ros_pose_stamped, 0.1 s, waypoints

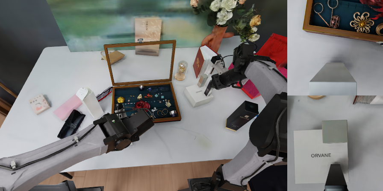R 417 -363 142, 42 12 -90, 24 -97 -2, 13. L 213 72 125, 44 7 -90, 16 -99 0, 32. Camera -13 0 696, 58 -3 -82, -7 -100 -2
right_pose: {position: {x: 0.4174, y: -0.3634, z: 0.1425}, orientation: {x: -0.968, y: -0.115, z: -0.221, w: 0.034}}
right_gripper: {position: 0.0135}
left_pose: {position: {x: 0.2128, y: 0.0720, z: 0.1255}, orientation: {x: -0.970, y: -0.079, z: -0.227, w: 0.019}}
left_gripper: {position: 0.0324}

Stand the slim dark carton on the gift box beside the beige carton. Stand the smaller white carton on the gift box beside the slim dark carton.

right_pose: {position: {x: 0.4288, y: -0.3607, z: 0.1538}, orientation: {x: -0.960, y: -0.129, z: -0.247, w: 0.040}}
right_gripper: {position: 0.0000}
left_pose: {position: {x: 0.2158, y: 0.0753, z: 0.1303}, orientation: {x: -0.963, y: -0.090, z: -0.251, w: 0.030}}
left_gripper: {position: 0.0138}
